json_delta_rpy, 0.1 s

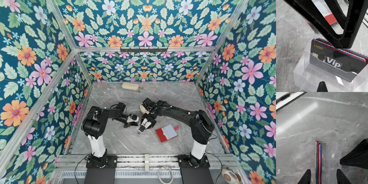R 204 23 110, -25 44 -86, 61 76 21, 39. L 240 77 53, -21 -84 -50, -97 24 2, 0. Camera -110 62 911, 62 0 -78, 0 -100 0

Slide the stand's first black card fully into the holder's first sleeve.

{"right": {"position": {"x": -0.3, "y": -1.1, "z": -3.5}, "rotation": {"roll": 1.0, "pitch": -0.4, "yaw": -0.1}}}
